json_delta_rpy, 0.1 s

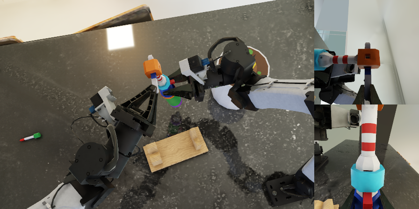R 313 -36 220, 6 100 -1, 99 -6 10, 30. L 256 2 330, 69 -70 19, -5 21 98, 10. Camera 5 8 844, 39 -2 -92, -24 -97 -8

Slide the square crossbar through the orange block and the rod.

{"right": {"position": {"x": 0.6, "y": -0.2, "z": -0.2}, "rotation": {"roll": 0.0, "pitch": 0.1, "yaw": -0.2}, "grip": 0.00}, "left": {"position": {"x": 2.4, "y": -0.2, "z": 0.2}, "grip": 0.00}}
